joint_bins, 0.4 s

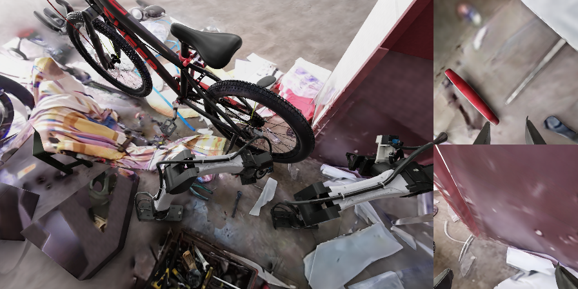R joints -74 66 78 -78 -52 -60, 185 -478 309, 83 -4 -56, -4 -100 1, 92. L joints -69 116 92 -54 -6 12, 176 -88 73, 18 -15 -97, -97 -19 -15, 31. Camera -156 38 916, 51 3 -86, 6 -100 0

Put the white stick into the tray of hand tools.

128 128 128 128 128 128 255 126 147 159 109 133 184 69
